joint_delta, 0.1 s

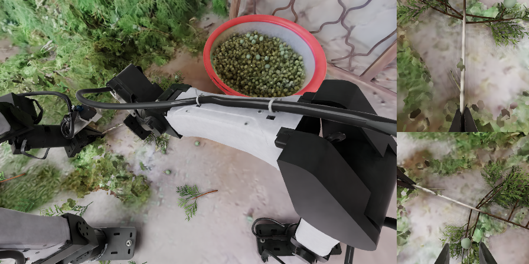R joints 53 113 79 -19 1 1, 308 149 89, 37 47 -80, 78 -62 0, 30. L joints 29 99 47 -36 40 86, 286 287 32, 34 -55 -77, -84 -54 2, 3. Camera 50 -6 567, 41 -1 -91, -2 -100 0

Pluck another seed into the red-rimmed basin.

R498535495517503495501 L500500500500500500497
